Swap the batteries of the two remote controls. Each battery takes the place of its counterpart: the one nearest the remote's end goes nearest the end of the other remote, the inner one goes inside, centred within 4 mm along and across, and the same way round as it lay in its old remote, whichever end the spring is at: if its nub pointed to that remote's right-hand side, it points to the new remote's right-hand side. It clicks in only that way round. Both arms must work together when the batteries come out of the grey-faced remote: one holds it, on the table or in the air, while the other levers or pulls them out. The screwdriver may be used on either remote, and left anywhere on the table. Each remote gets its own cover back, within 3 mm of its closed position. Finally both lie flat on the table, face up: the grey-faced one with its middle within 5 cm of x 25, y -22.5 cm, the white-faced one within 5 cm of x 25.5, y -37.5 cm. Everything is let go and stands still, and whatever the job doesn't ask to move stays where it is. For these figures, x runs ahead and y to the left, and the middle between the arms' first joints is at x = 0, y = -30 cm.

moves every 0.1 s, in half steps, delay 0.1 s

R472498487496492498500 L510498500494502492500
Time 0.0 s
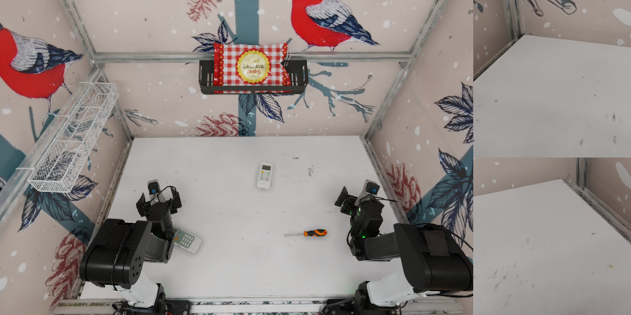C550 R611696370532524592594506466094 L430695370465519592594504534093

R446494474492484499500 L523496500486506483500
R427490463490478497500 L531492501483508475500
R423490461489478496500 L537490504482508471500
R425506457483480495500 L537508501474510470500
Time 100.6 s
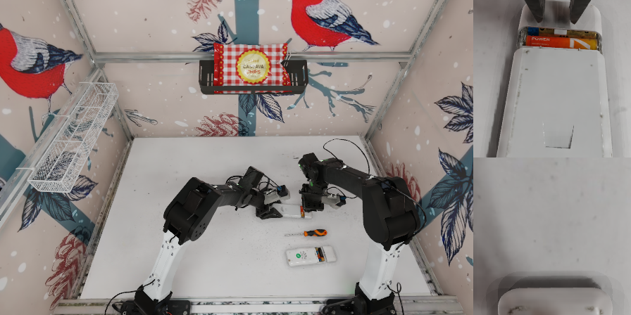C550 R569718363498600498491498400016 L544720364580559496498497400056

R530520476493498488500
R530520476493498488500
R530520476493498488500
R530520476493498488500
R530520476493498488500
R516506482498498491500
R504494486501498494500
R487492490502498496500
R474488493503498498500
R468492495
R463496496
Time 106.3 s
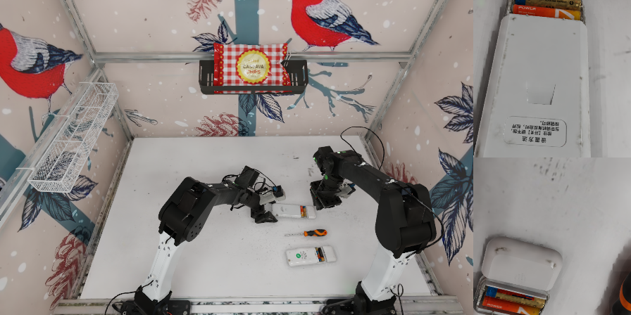C550 R574706359493599493530496405016 L539720362577563493498492400079

R491490502 L504444515513502490500
R491490502 L506444513513502490500
R491490502 L506444513513502490500
R491490502 L504444515513502490500
R492490503 L504444515513502490500
R494494502 L506444513513502490500
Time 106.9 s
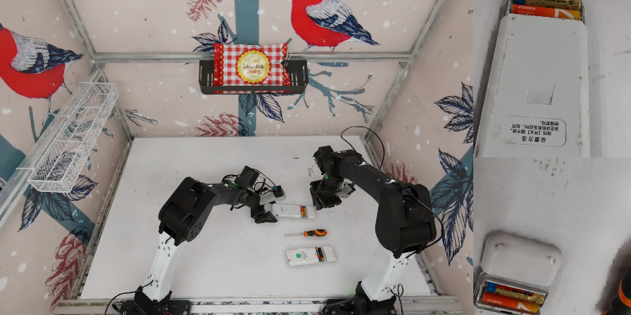C550 R574705359491599493530496405016 L539720362577563493498492400079

R496496501 L506444513513502490500
R496496501 L506444513513502490500
R496496501 L504444515513502490500
R496496501 L506444513513502490500
R497496502 L506448513511502491500
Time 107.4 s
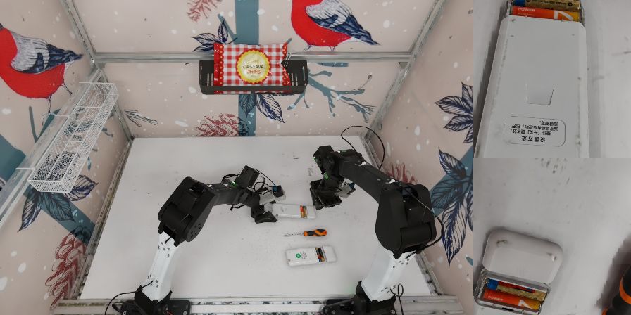C550 R574705359491599493530496405016 L539718362578563494498493400079

R497496502 L504456512508502491500
R497496502 L504462512508502491500
L507460512508502491500
L507460512510502490500
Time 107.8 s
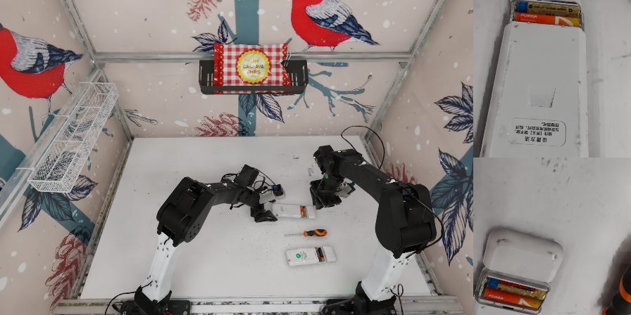C550 R574705359491599493530496405016 L539718362578563494498493400079

L509460511510502490500
L509460511510502490500
L507458512510502490500
L507458512510502490500
L509458511511502491500
L509458511510502490500
R500500497501486504505 L492434512510502490500
R501500494501474507505 L476408514510502490500
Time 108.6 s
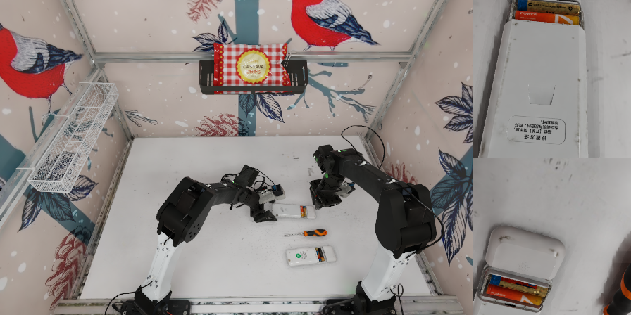C550 R573705359490599493531496405016 L538718362578563494498493400079

R501500492500470510500 L470400514510502490500
R501500489500462513500 L482414512510504490500
R502500486500454516500 L497442502507506489500
R501500482501448517500 L508462497504508492500
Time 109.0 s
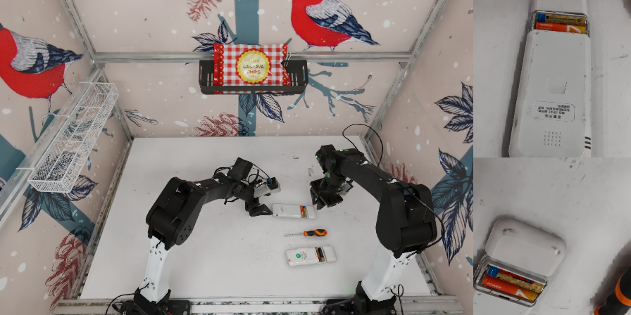C550 R574704359486599491547499412020 L533710364578563497500495400079

R499500480502444519500 L512464498505508491500
R498500478503442520505 L513462500507508489500
R500502477505442522505 L514460502507506489500
R499504476505442522505 L514460504507506489500
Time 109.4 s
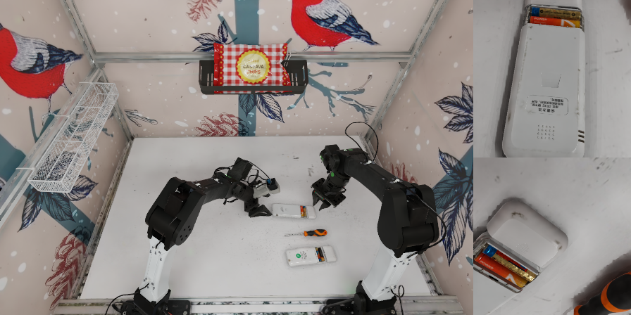C550 R574704358480597489568506427024 L533710363577564496500494400079

R499504473506442523500 L514460504506506488500
R496504472506442523500 L515460503506506488500
R496502472507444525500 L514458504507506487500
R495502474510444525500 L514460504508506488500
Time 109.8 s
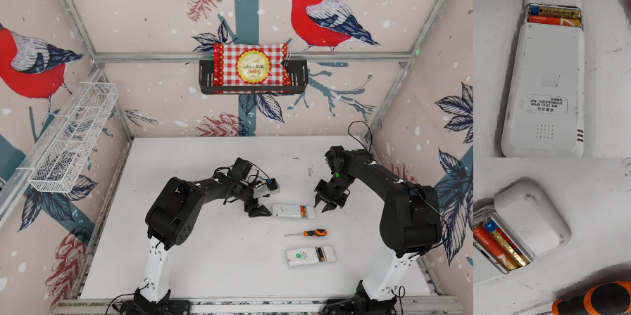C550 R574703356474596487584516448026 L533710363577564496500494400079

R495502474511444527500 L514460504508506488500
R495502474513444526505 L514460504508506488500
R495502474514444527505 L514460504508506488500
R495502474515446529500 L514460504508506488500
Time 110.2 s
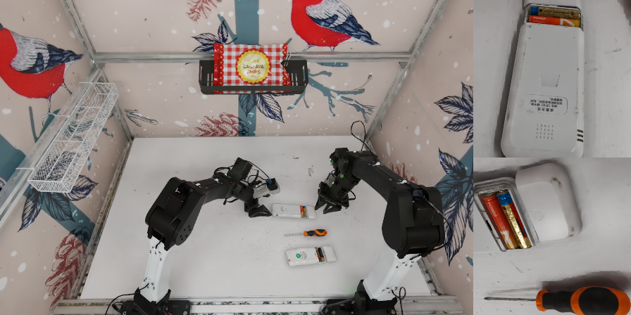C550 R575703354468594486591526469029 L533710363577564496500494400079

R493502472515446529500 L514460504507506489500
R492502473518446529500 L513464507507504489500
R490502475519446531500 L512470508507502492500
R490500475521448529505 L509478508505502493500
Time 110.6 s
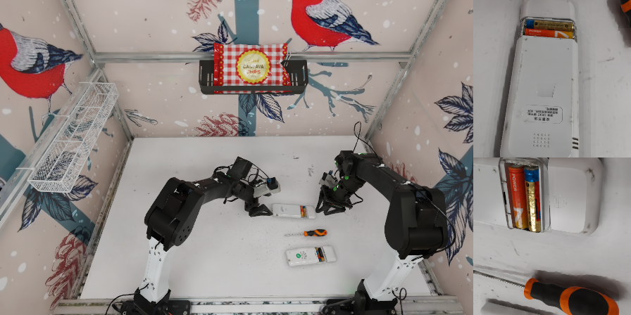C550 R575703352461591484592538496030 L533708363579562495498495400079

R491500476522448531505 L507480509505502496500
R490500475524450530500 L507480509505500496500
R490500475525450531500 L506482508505500496500
R490500475528450532500 L505486506
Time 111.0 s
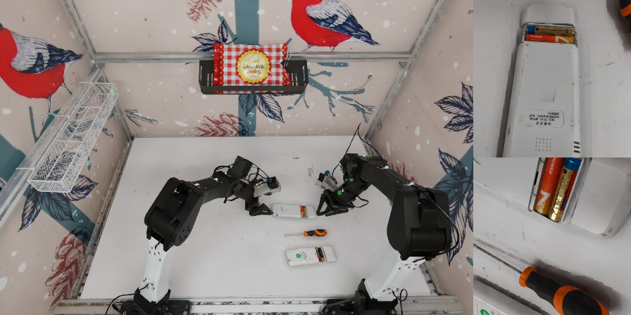C550 R576703350455588484585548522035 L534707363579561495497496400079

R490498477528452532500 L505486506
R488498479530452532505 L505486506
R488498479530454532505 L505486506
R487498477533454532500 L505486506
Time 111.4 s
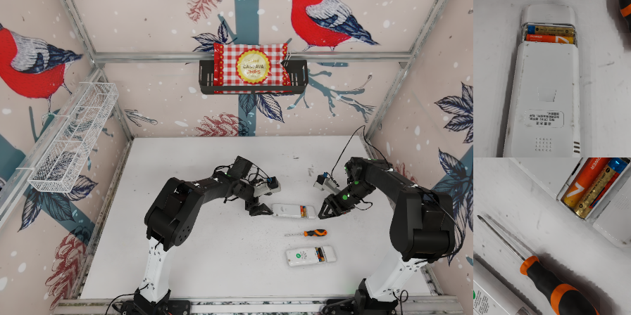C550 R576703347447584485569552550039 L534707363579561495497496400079

R488498479533456532500 L505486506
R487498480535456531500 L505486506
R486498483538458531500 L504488505
R487498480538458531505 L502492503
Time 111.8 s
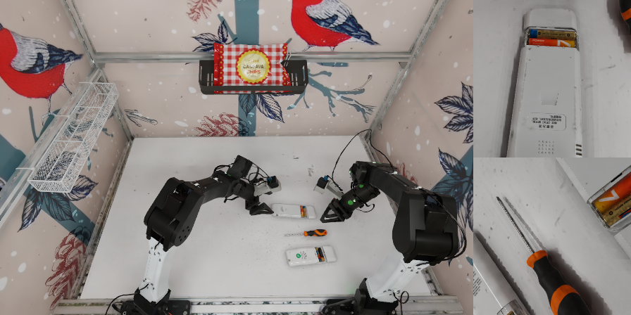C550 R576702346442580486553550569039 L534706364580560496497497400079

R488496482540460532505
R488496482542460530500
R488498482542462530500
R486496483544464529500
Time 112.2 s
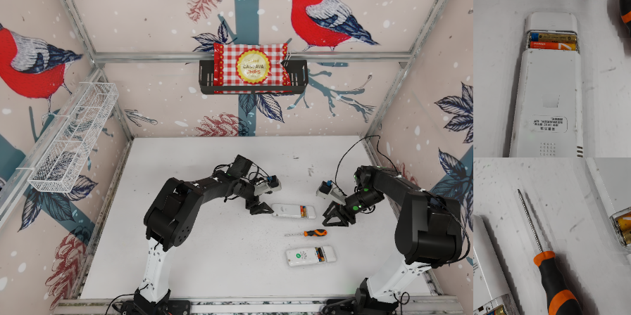C550 R577702343435575489529538588043 L534705364580560496497497400079

R486496483544464529500
R486496483545466528505
R486496483545466528505
R488496482545468528500
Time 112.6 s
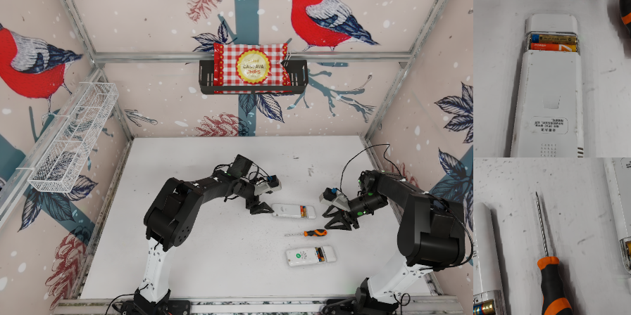C550 R577702342430571492512523597047 L534705364580560496497497400079

R488496482547468527500
R488496484533478522500
R486496488521486517500
R487496490508494514500
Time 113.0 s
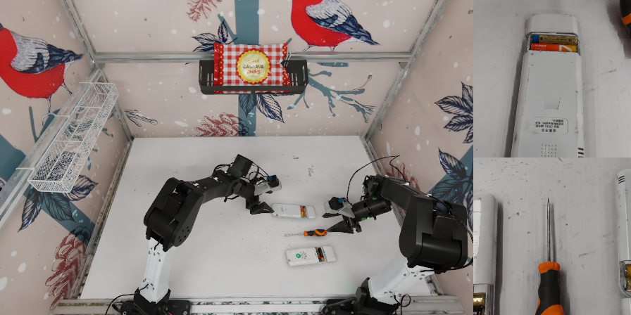C550 R577702341426567495496503600048 L534705364580560496497497400079

R487498490502500512500
R488498489499502511500
R488500489496502511500
R488500489495502509500
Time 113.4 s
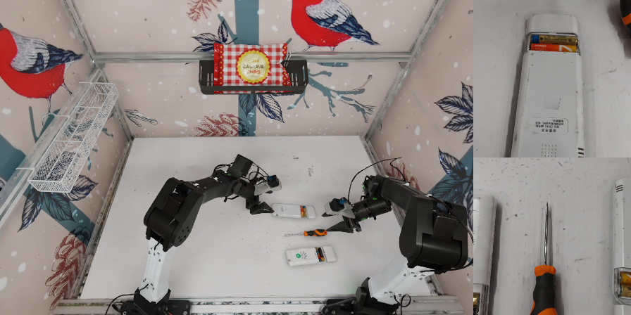C550 R577701341425566496493498600048 L534705364580560496497497400079

R490500487495504509500
R490500487495504509500
R490500487495504509500
R488500489495504509500
R488502489495504509500
R490502487493504511500
R490500487492504509500
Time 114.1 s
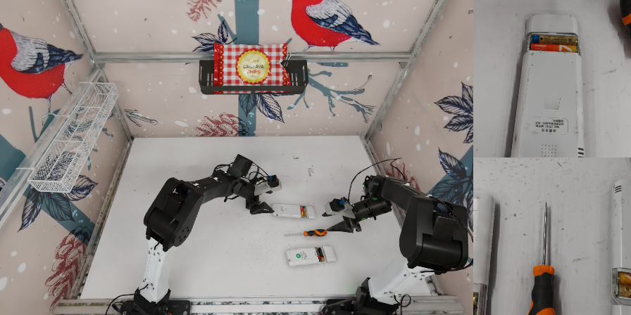C550 R577701341425566497493497600048 L534705364580560496497497400079

R489500486492504509500
R489500486492502509500
R489500486492502509500
R489500486492504509500
R489500486492504509500
R489500486492504509500
R489500486492504509500
R489500486492504509500
R489500486492504509500
R491500489493502508500
R493498495495502507500
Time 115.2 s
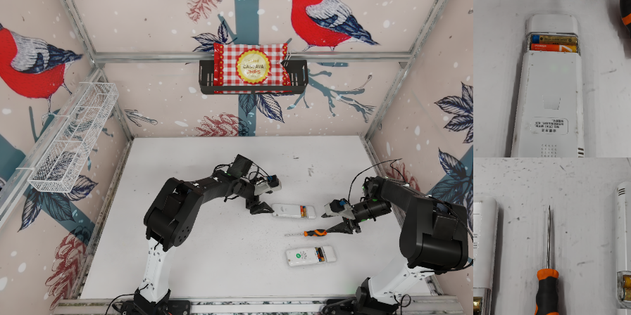C550 R576702340423564496494499600048 L534705364580560496497497400079

R495498497
R496500495
R498500494
R498502494
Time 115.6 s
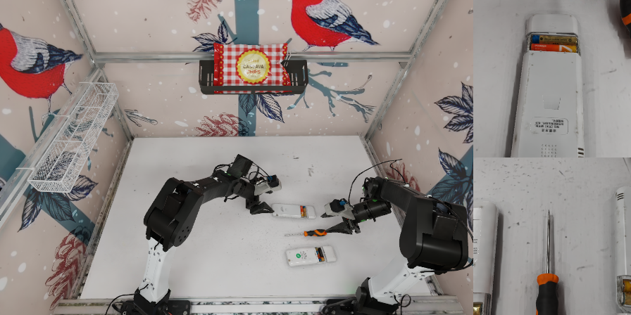C550 R575701340423563497494498600048 L534705364580560496497497400079

R486526496
R473548496
R466566499
R465568507
R473560514
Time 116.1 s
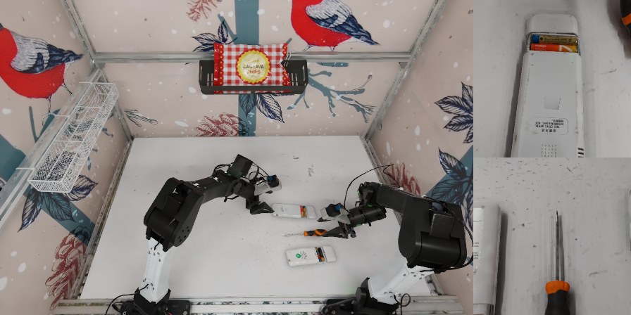C550 R572708338422563495494500600048 L534705364580560496497497400079

R481550515
R486544514
R487540510
R489536506
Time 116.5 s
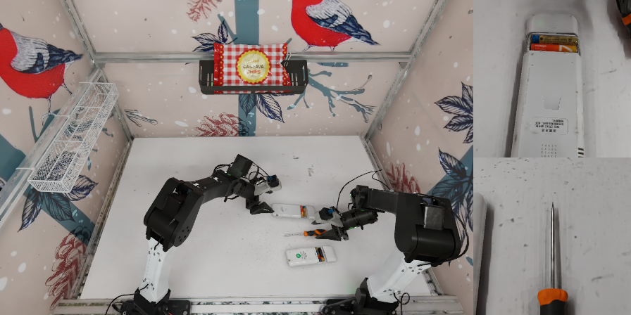C550 R570714340422563497495499600048 L534705364580560496497497400079

R491532505
R492530503
R493530501
R493530498
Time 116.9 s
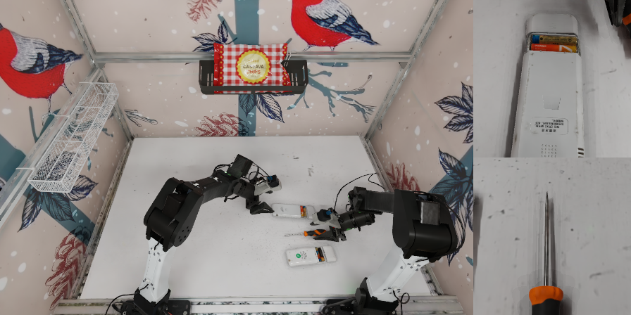C550 R570718340422563498496498600048 L534705364580560496497497400079

R493526498
R493520498
R493514498
R493512498
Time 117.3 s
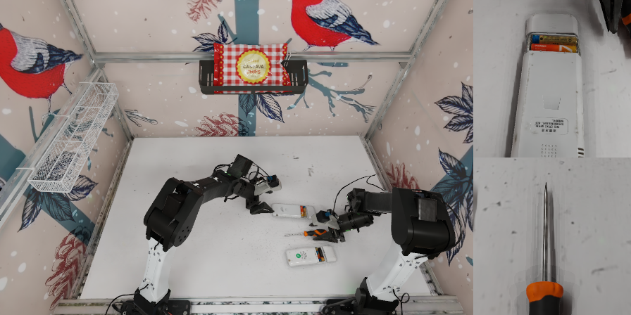C550 R570719341422563498496498600048 L534705364580560496497497400079

R492512496
R493512495
R493512495
R492512493
R492512493494500502500
R492512493494500502500
R493512495
R492510496
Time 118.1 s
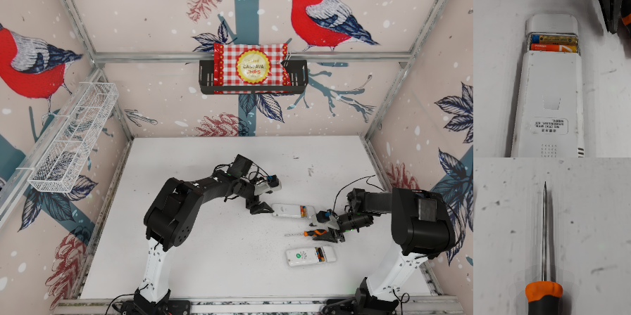C550 R569720341422563498496498600048 L534705364580560496497497400079

R492510496
R492510496
R493510495
R493510495
R495510497
R495508497
R495508497
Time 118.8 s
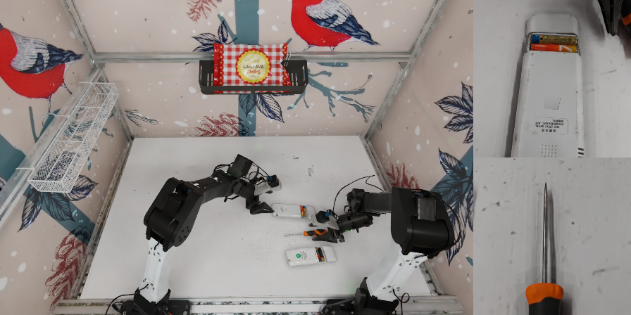C550 R569720340422563498496498600048 L534705364580560496497497400079

R495508497
R495508497
R496508495
R498506497
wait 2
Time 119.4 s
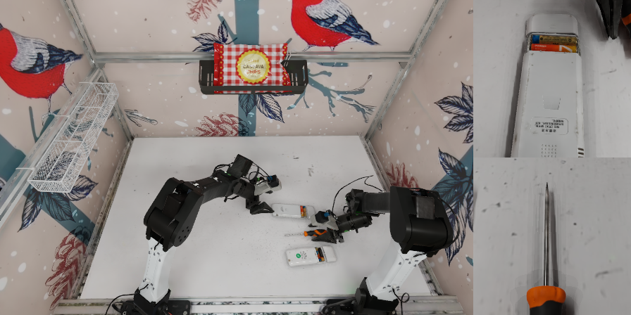C550 R569721340422562497496499600048 L534705364580560496497497400079

hold
R499502498499500498464
R499502498499500498464
R499502498499500498480
R502502499499500498489
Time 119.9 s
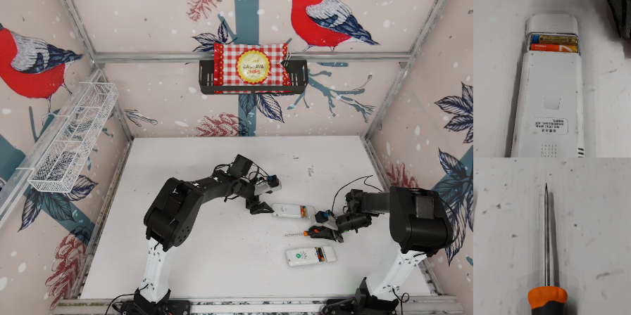C550 R568721340422562497496500600023 L534705364580560496497497400079

R502502499500500500489
R502502499500500500489
R502472499
R502442499
R503440500
R506420501498506497490
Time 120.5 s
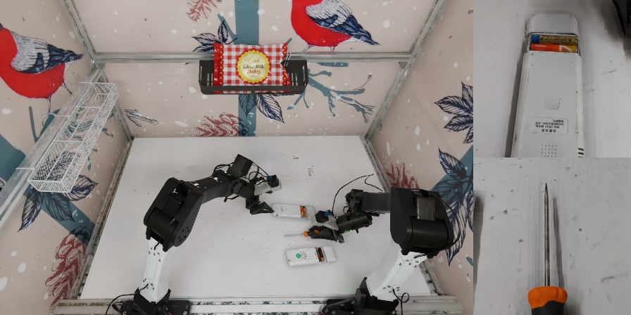C550 R568717340422562496496501600023 L534705364580560496497497400079

R509412495488512497490
R508424491485512497490
R513438487476520496490
R515454478466528496490
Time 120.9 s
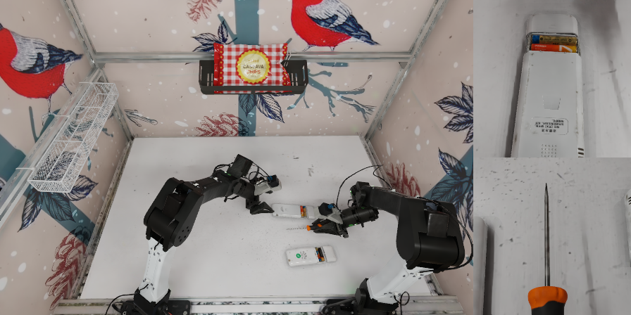C550 R568707339422562497500505600023 L534705364580560496497497400079

R523458474459536494490
R526458475458538492490
R526462472455538492490
R526466469453538492490
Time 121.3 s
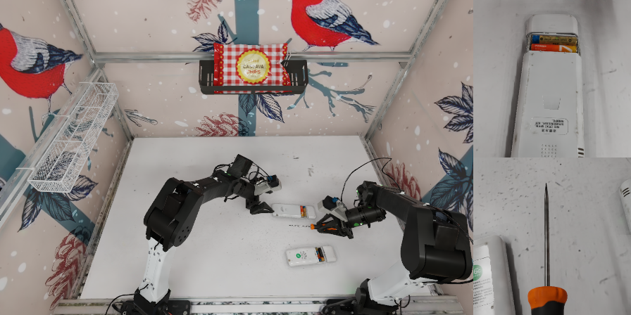C550 R570701337421562499515521597023 L534705364580560496497497400079

R528468468451538490490
R528468468453538489490
R529468469453538486490
R529466469454538488490
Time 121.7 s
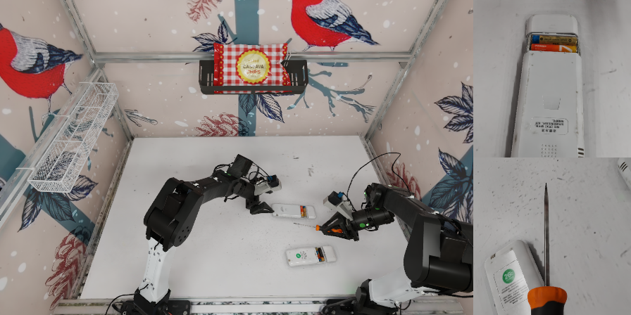C550 R573697332422563500535544583023 L534705364580560496497497400079

R530466471454538488490
R529466472454538488490
R529466472454538488490
R528464470454536488490
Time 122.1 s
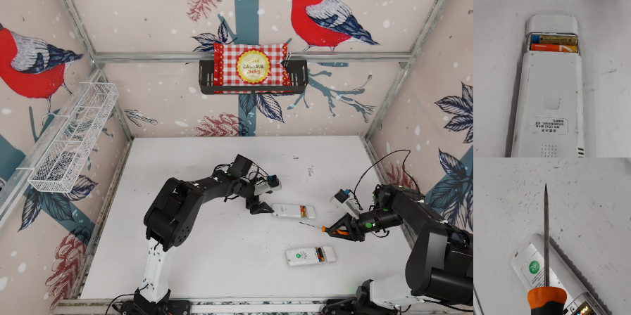C550 R576693329424564501549558565023 L534705364580560496497497400079

R529464469454536488490
R528464468454536488490
R527466466454538488490
R525468465454538488490
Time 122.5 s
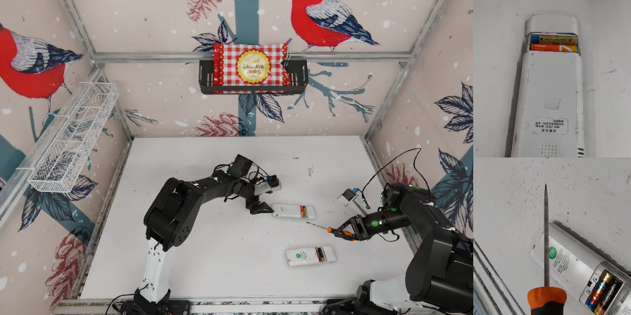C550 R579689326425566501561568541023 L534705364580560496497497400079

R521472468454538488490
R518476471454538488490
R513480472456538489490
R510484474457540488490
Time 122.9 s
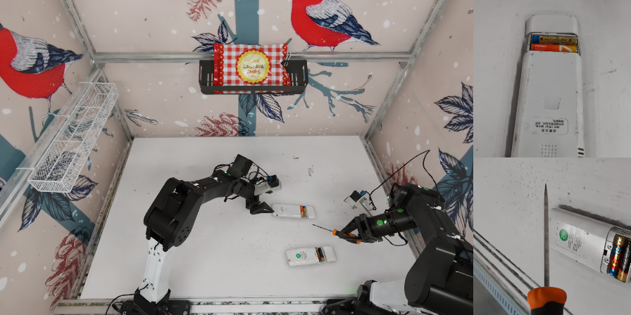C550 R580685323427568500567573512023 L534705364580560496497497400079

R506488475459540489490
R503492478459542489490
R498498478459542489490
R496502475457542491490
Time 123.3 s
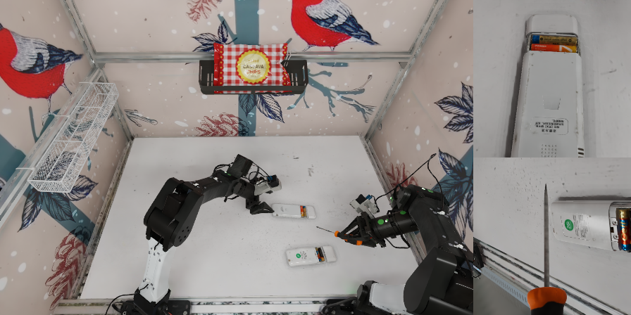C550 R580683321428570503568571480023 L534705364580560496497497400079

R495506478457542491490
R497506480459542489490
R496508482460542488490
R498508484462544487490
